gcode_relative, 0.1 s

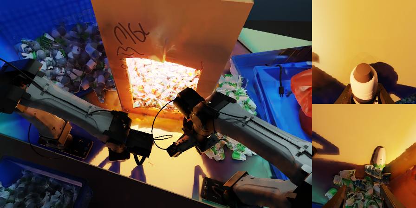R 123 -154 456, 5 -4 -100, 67 75 0, 52. L 36 103 399, 10 17 -98, -89 -42 -16, 39. Camera -131 -88 1107, 47 15 -87, 30 -95 0

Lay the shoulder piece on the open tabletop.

T1 G91 G1 X0.0 Y0.0 Z0.0 A0.0 B0.0 C0.0 S51.9
T2 G91 G1 X-0.1 Y0.1 Z0.6 A0.0 B0.0 C0.0 S51.8
